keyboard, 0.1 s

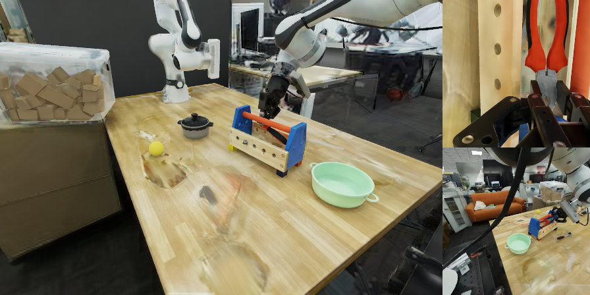R 146 308 733, -41 74 -53, -56 -66 -50, 24. Camera 426, -1 49 87, 100 1 0

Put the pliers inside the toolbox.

> a1 f1 s1 x24
